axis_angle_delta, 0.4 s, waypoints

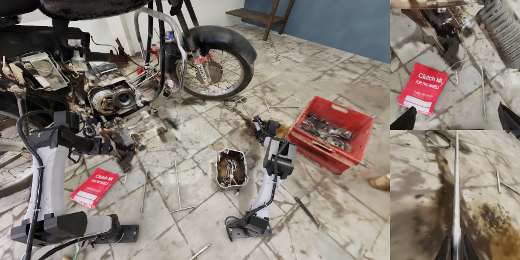R 570 -501 87, 88 -7 -46, 16 -89 43, 14. L 278 351 306, 45 -2 -89, -1 -100 2, 92. Camera -117 -55 872, 65 -2 -76, -3 -100 0

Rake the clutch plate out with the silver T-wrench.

right position: 3.0 -1.0 -0.9; rotation: -0.61 0.08 -0.78 7.0; gripper: 0.0
left position: 0.0 0.0 0.0
